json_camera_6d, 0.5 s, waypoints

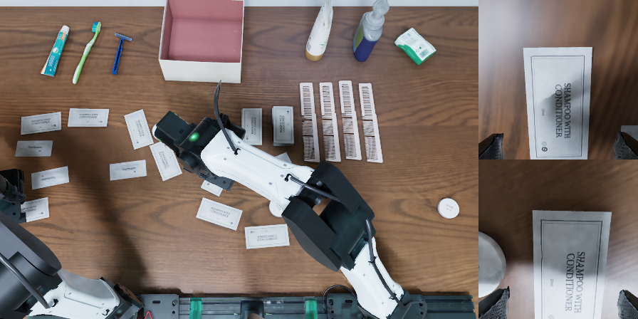R -50 23 897, 6 17 98, 89 43 -13, 61. L -470 100 849, -17 36 92, -23 -92 32, 62. Camera 891, 1 -32 -95
{"right": {"position": [-0.050, 0.023, 0.897], "rotation": [0.445, -0.888, 0.121, 0.894, 0.430, -0.129], "gripper": 0.061}, "left": {"position": [-0.470, 0.100, 0.849], "rotation": [-0.958, 0.158, -0.238, -0.231, -0.918, 0.323], "gripper": 0.062}}

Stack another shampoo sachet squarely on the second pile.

{"right": {"position": [-0.046, 0.033, 0.917], "rotation": [0.441, -0.888, 0.130, 0.894, 0.421, -0.155], "gripper": 0.062}, "left": {"position": [-0.470, 0.100, 0.849], "rotation": [-0.958, 0.158, -0.238, -0.231, -0.918, 0.323], "gripper": 0.062}}
